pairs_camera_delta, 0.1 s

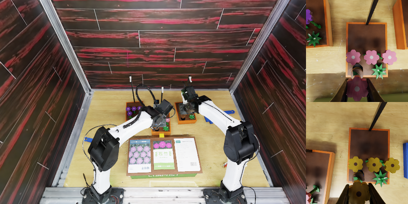R 197 49 957, -6 18 98, 99 -11 8, 31. L 21 115 903, 3 19 98, 100 0 -3, 30. Camera 914, 0 -63 -78

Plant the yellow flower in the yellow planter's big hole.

R: position x=-2 y=-1 z=+1 rotation rx=+0.4 ry=-0.6 rz=+0.6 grip=-15 | L: position x=+1 y=+0 z=+2 rotation rx=+0.3 ry=-0.5 rz=+0.1 grip=-14
